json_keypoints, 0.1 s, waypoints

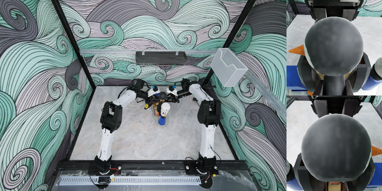R 436 -115 164, -4 88 -47, 100 5 -1, 25. L 432 -42 163, 4 -88 -48, -100 -6 2, 29. Camera -138 68 869, 66 -1 -75, 0 -100 0
{"right": {"points": [441.3, -220.8, 220.4, 413.9, -116.2, 163.7, 458.6, -114.1, 163.5]}, "left": {"points": [427.3, 63.5, 220.9, 407.8, -43.1, 163.8, 456.5, -40.4, 163.0]}}

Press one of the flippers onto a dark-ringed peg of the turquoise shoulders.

{"right": {"points": [437.8, -197.9, 222.8, 404.3, -91.2, 174.0, 448.9, -86.6, 174.0]}, "left": {"points": [417.9, 35.7, 226.9, 406.0, -71.0, 172.4, 426.0, -71.4, 172.4]}}
